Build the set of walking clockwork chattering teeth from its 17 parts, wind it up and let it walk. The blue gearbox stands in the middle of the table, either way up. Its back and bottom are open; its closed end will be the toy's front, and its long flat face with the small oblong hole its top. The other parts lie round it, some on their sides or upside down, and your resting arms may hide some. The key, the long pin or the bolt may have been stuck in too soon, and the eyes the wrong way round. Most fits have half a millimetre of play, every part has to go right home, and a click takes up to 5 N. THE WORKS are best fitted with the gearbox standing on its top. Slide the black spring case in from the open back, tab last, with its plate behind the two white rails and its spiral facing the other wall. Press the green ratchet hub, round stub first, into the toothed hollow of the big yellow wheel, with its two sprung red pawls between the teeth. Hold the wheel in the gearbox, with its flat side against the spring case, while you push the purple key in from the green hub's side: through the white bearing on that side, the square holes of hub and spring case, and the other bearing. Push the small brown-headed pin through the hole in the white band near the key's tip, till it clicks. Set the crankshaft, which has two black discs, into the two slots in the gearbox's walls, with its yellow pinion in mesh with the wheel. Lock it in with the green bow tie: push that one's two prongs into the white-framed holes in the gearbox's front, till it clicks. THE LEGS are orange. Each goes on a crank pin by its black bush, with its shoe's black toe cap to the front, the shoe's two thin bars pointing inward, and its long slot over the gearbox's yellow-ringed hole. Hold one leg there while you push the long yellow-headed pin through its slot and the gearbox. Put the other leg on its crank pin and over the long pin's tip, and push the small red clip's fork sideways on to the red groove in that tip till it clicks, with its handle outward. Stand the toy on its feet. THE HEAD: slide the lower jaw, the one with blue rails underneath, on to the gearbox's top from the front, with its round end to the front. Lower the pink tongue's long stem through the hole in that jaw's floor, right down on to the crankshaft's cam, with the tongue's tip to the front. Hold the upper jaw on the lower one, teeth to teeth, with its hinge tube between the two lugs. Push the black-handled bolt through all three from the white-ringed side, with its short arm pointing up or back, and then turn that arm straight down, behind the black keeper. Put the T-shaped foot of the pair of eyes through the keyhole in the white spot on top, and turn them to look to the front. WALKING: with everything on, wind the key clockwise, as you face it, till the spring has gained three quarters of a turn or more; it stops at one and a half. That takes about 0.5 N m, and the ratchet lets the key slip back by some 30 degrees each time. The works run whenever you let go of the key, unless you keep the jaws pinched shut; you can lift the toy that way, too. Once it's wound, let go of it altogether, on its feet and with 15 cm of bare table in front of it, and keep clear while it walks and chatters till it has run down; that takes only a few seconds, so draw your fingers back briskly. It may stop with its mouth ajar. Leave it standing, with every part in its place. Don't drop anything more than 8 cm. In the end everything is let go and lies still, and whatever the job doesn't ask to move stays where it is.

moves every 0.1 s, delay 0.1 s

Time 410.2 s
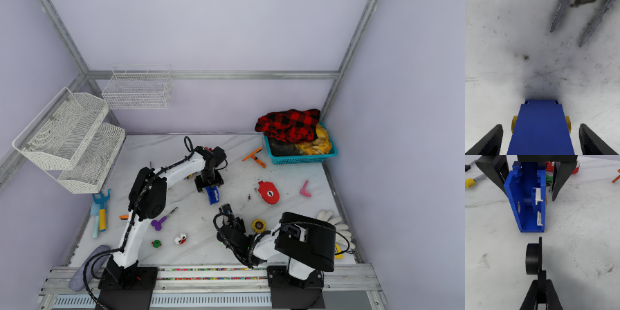C552 R493716332468550580593499537007 L476717365500600499593500537075

L500494500
L500495500
L500497500
hold
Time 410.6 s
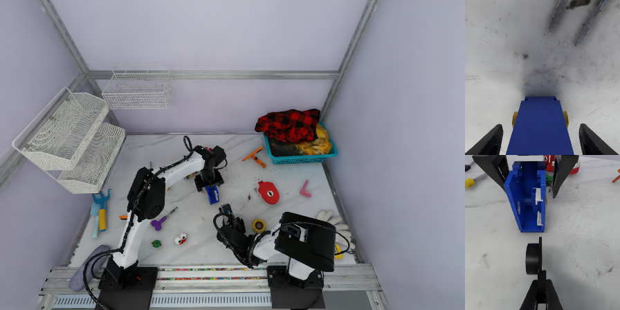C552 R493716332468550580593499537007 L476715365501600500593499536075

hold
hold
L500501500500500500460
L500501500500500500460
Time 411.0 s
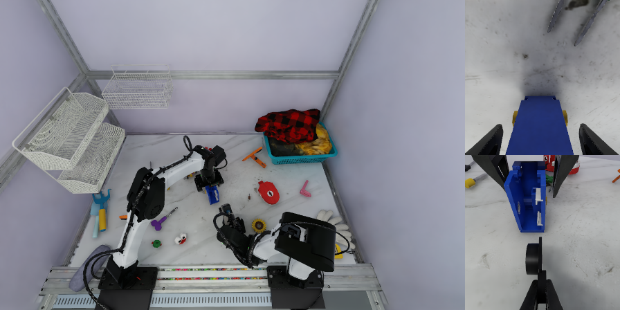C552 R493716332468550580593499537007 L476715365501600500593499536066

L500501500500500500460
L500501500500500500460
L500501500500500500460
L500501500500500500460
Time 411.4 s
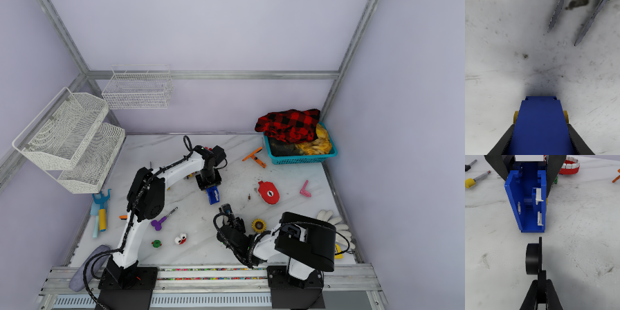C552 R493716332468550580593499537007 L476715365501600500593499536046

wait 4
R496500507
R493499513
R490498517500501500494
R489498515
R489499512
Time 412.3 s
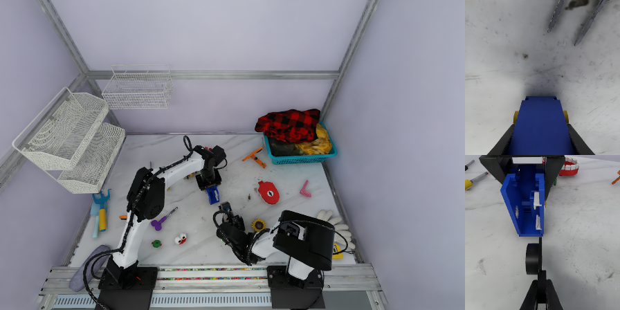C552 R492715335469550581593499537007 L476715365501600500593499536046

R492501511
R492501512
R491500513
R490499512
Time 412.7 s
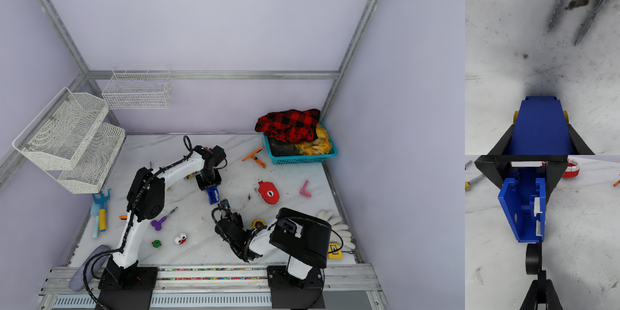C552 R491715338470551580593498536007 L476715365501600500593499536046

R490499512
R491498510
R492498508
R493498506
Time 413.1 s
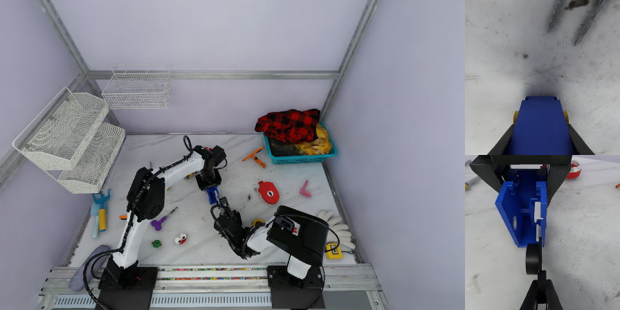C552 R490716340470552580593498536007 L476715365501600500593499536046

R493498505
R493498505
R494498505
R495498505
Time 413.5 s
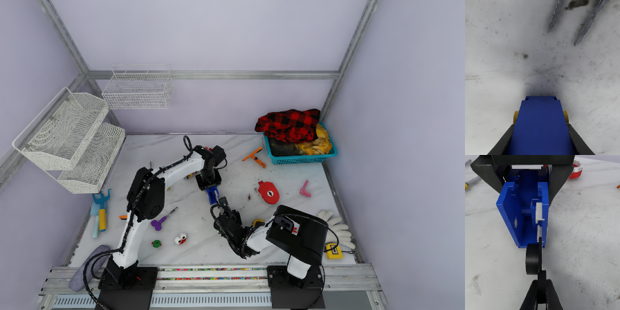C552 R490716340469551580593498537007 L476715365501600500593499536046

R497498503
R498498502
hold
hold
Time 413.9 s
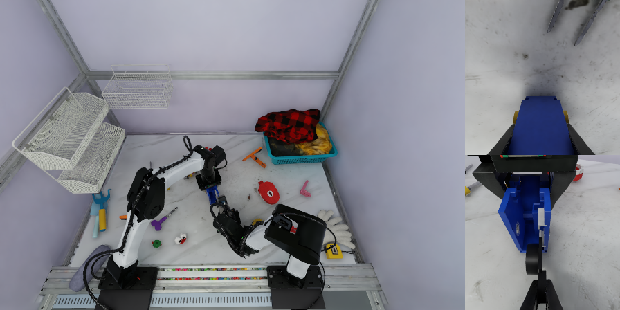C552 R489715341469551580593499537007 L476715365501600500593499536046

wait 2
R501499502
R501497504501500501494
R501497504
R500497503
R499499502
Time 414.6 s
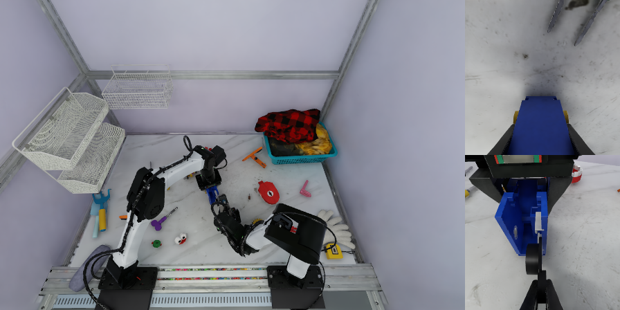C552 R489715342469550581593500536007 L476715365501600500593499536046

R499500502
R498500503
R498500503
R498498503 L501501498499500500490
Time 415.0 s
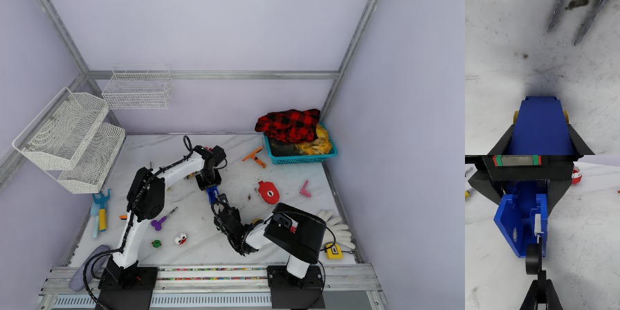C552 R489715343468550581593500537007 L476715365501600500593499536046

R498497504 L501501496498501500490
R499498503 L502501496
R499499501 L501501497
L501501497
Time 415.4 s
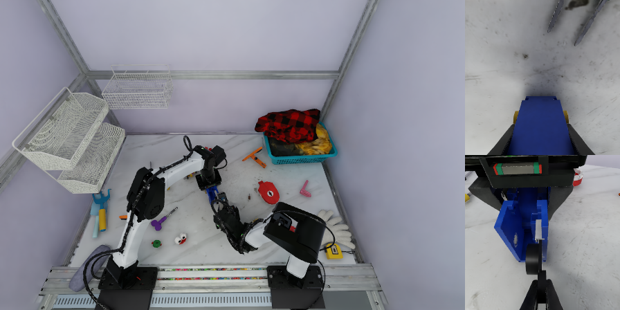C552 R488714344468549581593500537007 L476715365501600500593499536046

L501501497
L501501497
L501501497
L501501497
L501501497
L501501497
L500501498
L500501498
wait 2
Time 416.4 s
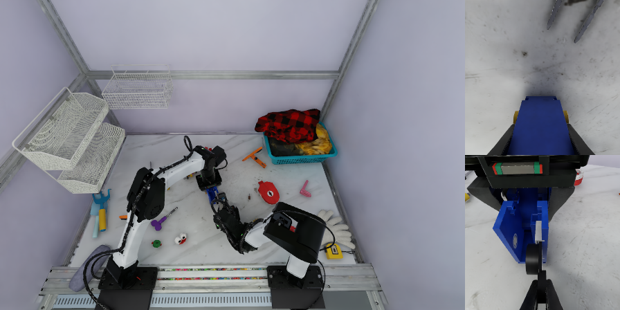C552 R488714344468550581593500537007 L476715364501600499594499535046

hold
hold
hold
hold
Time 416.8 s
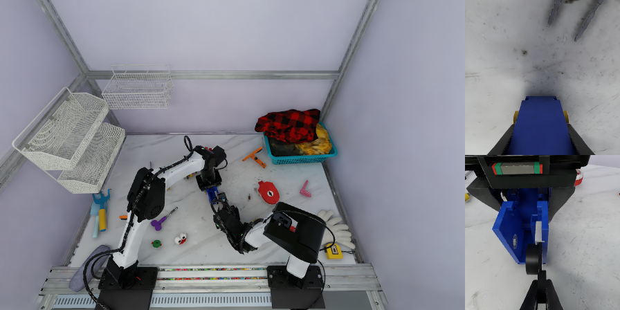C552 R488714344468550581593500537007 L476715364501600499594499535046

R500500503
R498500506
R497500507499501500494
R496500508
R496500509
R496500508499500500494
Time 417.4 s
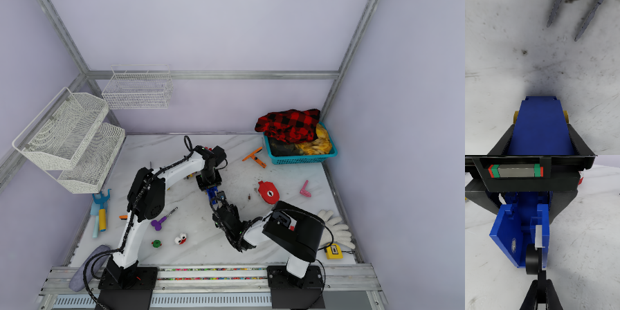C552 R487714346469550581593500536007 L476715364501600499594499535046

R496500509
R496500508498500500494
R496501508
R497501506
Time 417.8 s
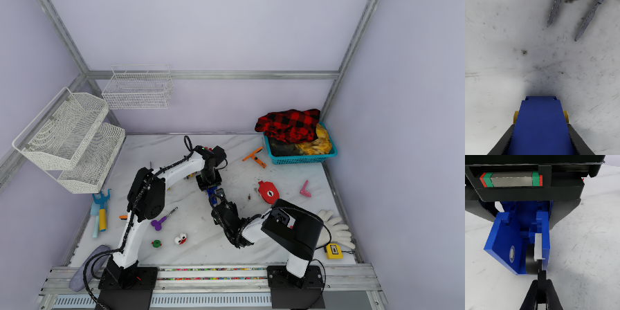C552 R486714348469552580593500536007 L476715364501600499594499535046

R497501503
R498501501
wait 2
R499501501500499500514
R499501501500499500512
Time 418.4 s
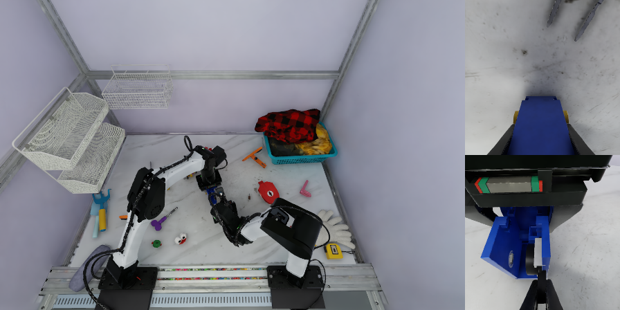C552 R486714349470552580593500536008 L476715364501600499594499535046

R499500500500500500509
hold
hold
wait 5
L500501500500499500516
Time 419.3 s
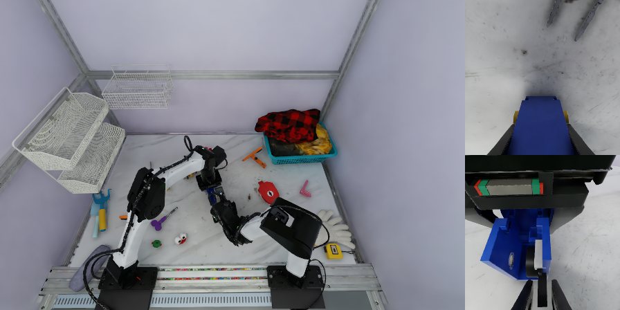C552 R486714350469552580593500536018 L476715364501600499594499535046

L500501500500499500516
L500501500500499500515
L500497501
L500493502
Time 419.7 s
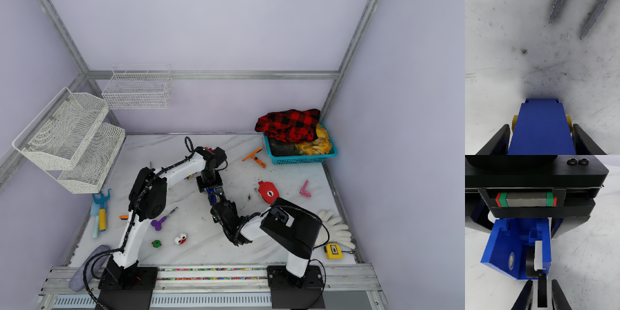C552 R486714350469552580593500536018 L476717363501600497594500535061

L500493502
L500493502
L500494502
L500494502
L500494502
L500494502
L500494502
L500494502
L500495502
L500497501
hold
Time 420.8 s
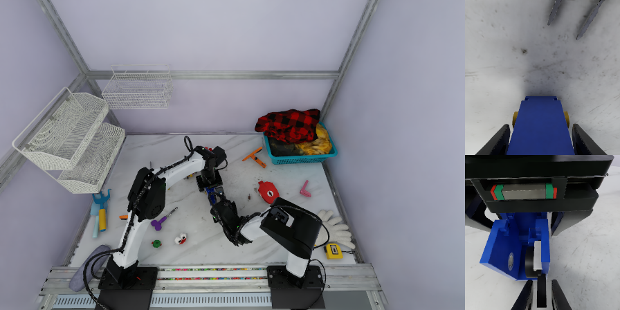C552 R486714350470552580594500535018 L476716364502600498593499536061

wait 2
R504496492 L500491500
R507491483 L500480500
R513484476499499500500 L500469500
R516477475498499500500 L501460501
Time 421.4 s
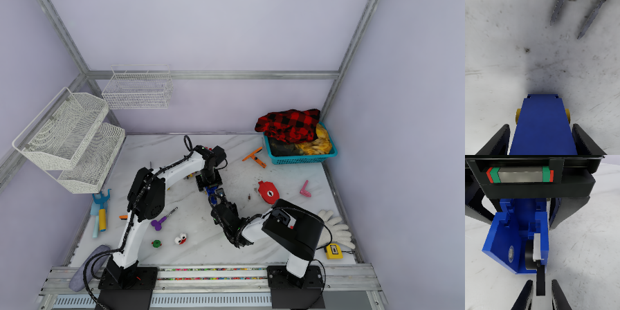C552 R487713347470552580593500536018 L476714364501600498593500536061

R528472482495499498500 L499458499
R539473486491498494500 L496459496499501501500
R545478488488496492500 L492468491498504502500
R545486487485495489500 L488475488497506503500
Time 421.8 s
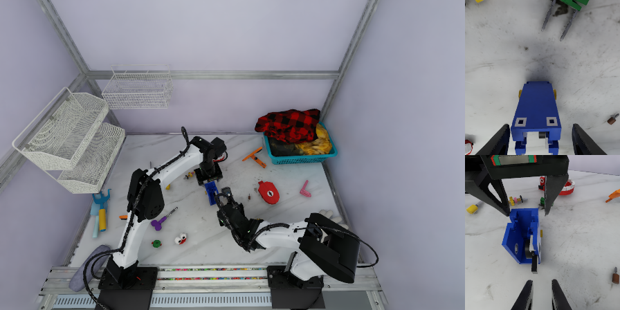C552 R494700343468552579593504536018 L477702365503600500593498536061

R542494484484492487500 L486483485496508504500
R538494483483490487500 L483486482495512504500
R536486485484490489500 L481489480495515503500
R534482485485489490500 L477492477495518504500
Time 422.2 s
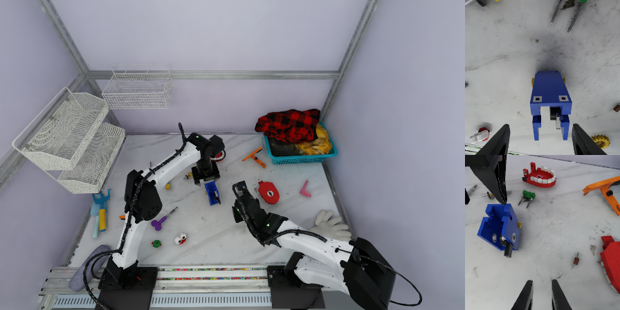C552 R509694341472562573593501535018 L473697361500600497595501530061

R521489485488490492500 L483495482496514503500
R521490483487489492500 L483498483496515503500
R524489483486489493500 L481501482495516503500
R532479486486490494500 L476503477494518503500
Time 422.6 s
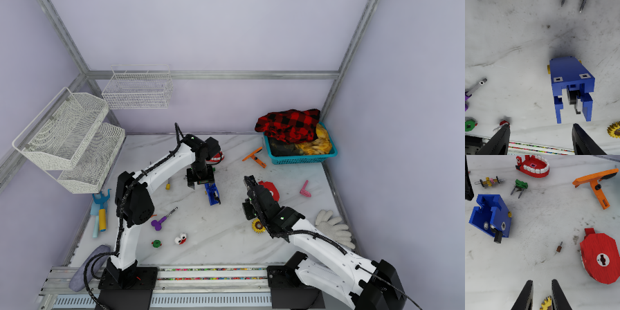C552 R518689339474572565592499539018 L468695355496600494598505517061

R521481487490491496500 L483501485496514502500
R518483483489489496500 L482501486496514501500
R521485481488488495500 L481503484496516501500
R528479484487490495500 L476507478494517502500
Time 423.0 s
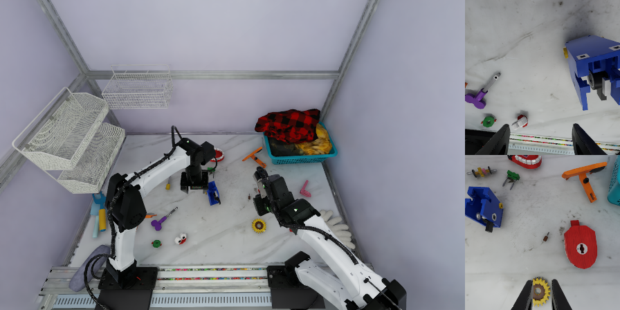C552 R528682339476578558591498541018 L462695348493599490600508504061

R527477484488489496500 L473507474494519502500
R522481482487487496500 L473508473494521501500
R517488481487488497500 L476508476494519500500
R506494482490489499500 L476510477493519500500
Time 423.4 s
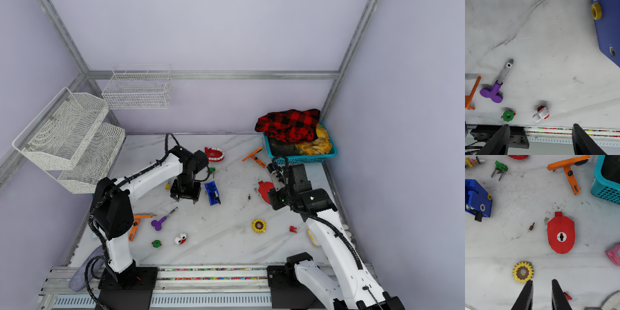C552 R539674338479583551591497542018 L453697338488598484599510487061

R497499484493490501500 L476512476493519500500
R493500486495491502500 L476514475493518500500
R493498490497493502500 L475514473493519500500
R494497493498495502500 L475515474493519499500
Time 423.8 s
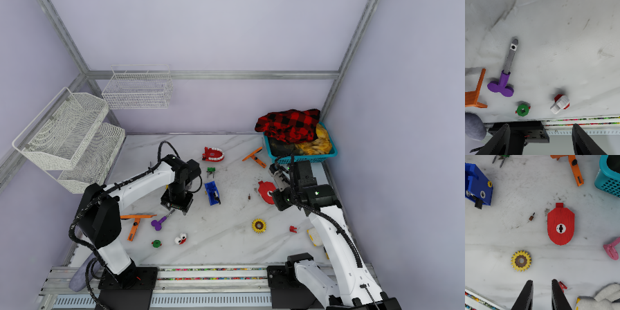C552 R541674336479587545589498546018 L445700329484597480595510471061

R494496494498496502500 L475516473492519499500
R495496496499497502500 L476518473491518499500
R496497497 L478518475492517499500
R498500498 L481516478493515499500
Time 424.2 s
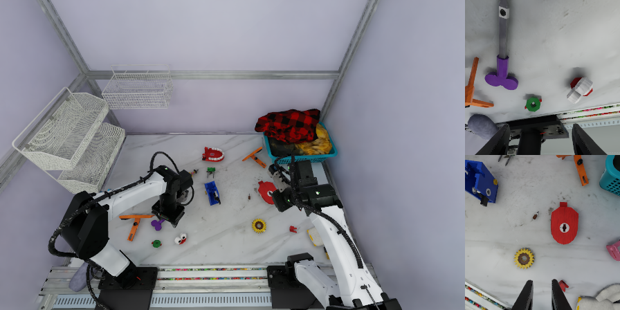C552 R540673334476587543587499549018 L437704319480595476589507455061

L484513482494513499500
L488512487495511499500
L490511489495509499500
L491510490495508500500
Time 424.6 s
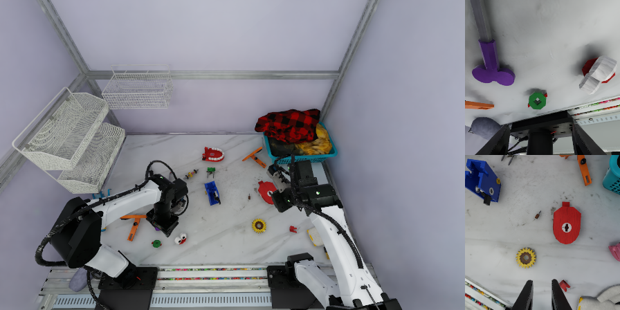C552 R540673334475587542587500550018 L432708313478594474584504445061

L493508492495506500500
L493507493495505500500
L494507493496505500500
L493507492496505500500
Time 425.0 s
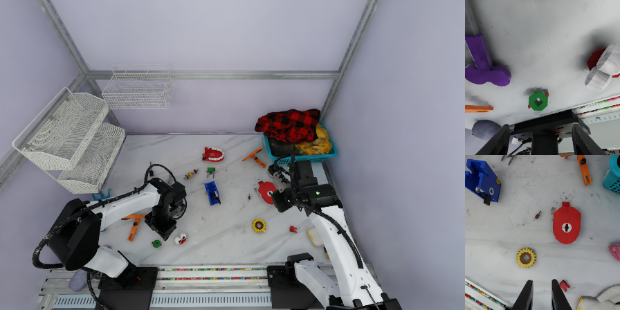C552 R540673334475587542587500550018 L430710311478594473581503441061

L493507491495505500500
L495505494496504500500
L497504496496503501500
L498502497497502501500
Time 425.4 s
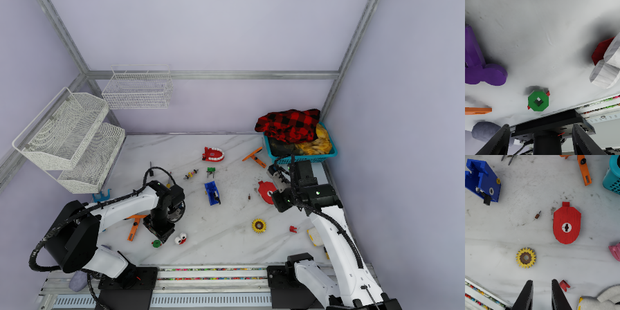C552 R540673334475587542587500550018 L428711309477594473579502439061

L498502497497502501500
L498502497496502501500
L498502497496501501500
L498502497496501501500
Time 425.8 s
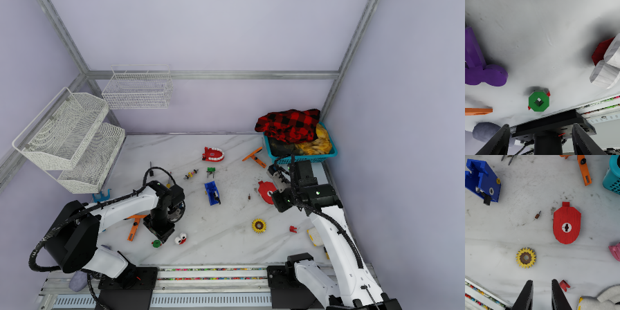C552 R540673334475587542587500550018 L428711309477594473579502438061

L498502497497501501500
L498502497497500501500
L498501497
L499500498
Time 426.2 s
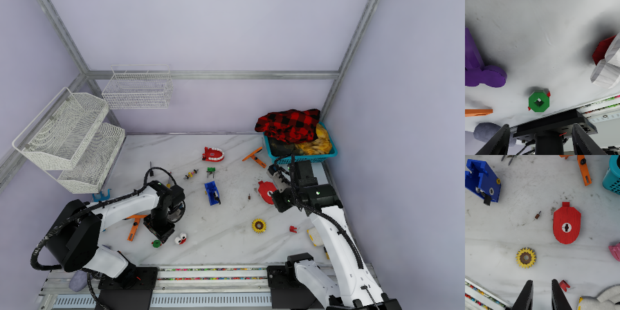C552 R540673334475587543587500550018 L428712309476593472578501437061

L499500498
L500499498
L500499498
hold
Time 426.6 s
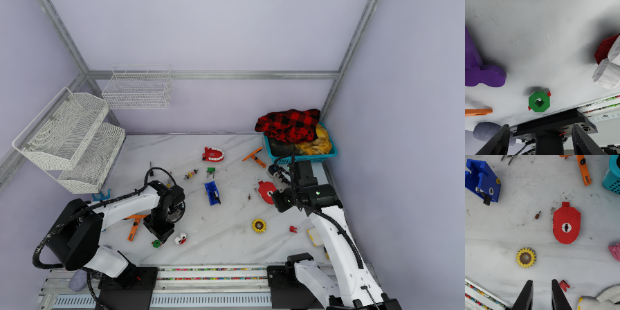C552 R540673334475587543587500550018 L428712309476593471578501437061

hold
hold
hold
L497508498
L495515496499499499500
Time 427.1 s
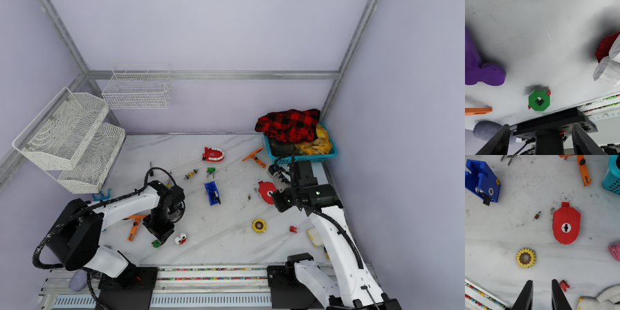C552 R540673334476587543587500550018 L427712308476592471578501437061

L495515497
L498516501
L501515503503500497500
L501516502503500497500
